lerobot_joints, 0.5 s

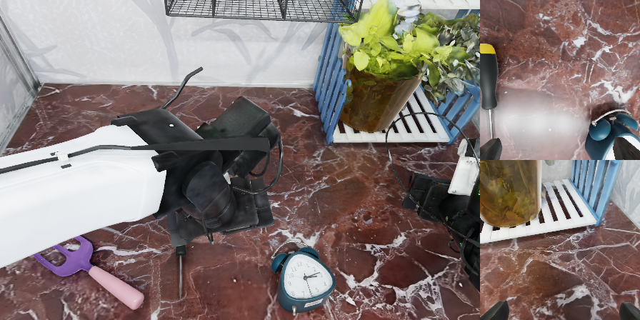R joints 1 89 22 42 14 4, 383 -336 83, 89 -22 -40, -23 -97 2, 92. L joints -45 96 75 -50 -6 -54, 279 51 119, 30 -14 -94, 14 -97 19, 92. Camera 25 37 570, 64 -1 -77, 0 -100 2
{"right_j1.pos": 1.3, "right_j2.pos": 89.1, "right_j3.pos": 21.8, "right_j4.pos": 42.3, "right_j5.pos": 13.5, "right_j6.pos": 4.5, "right_grip.pos": 100, "left_j1.pos": -44.8, "left_j2.pos": 96.3, "left_j3.pos": 74.5, "left_j4.pos": -50.1, "left_j5.pos": -6.2, "left_j6.pos": -54.3, "left_grip.pos": 100}

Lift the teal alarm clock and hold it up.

{"right_j1.pos": 1.3, "right_j2.pos": 89.1, "right_j3.pos": 21.8, "right_j4.pos": 42.3, "right_j5.pos": 13.5, "right_j6.pos": 4.5, "right_grip.pos": 100, "left_j1.pos": -49.4, "left_j2.pos": 112.7, "left_j3.pos": 94.6, "left_j4.pos": -65.7, "left_j5.pos": 6.6, "left_j6.pos": -63.0, "left_grip.pos": 100}
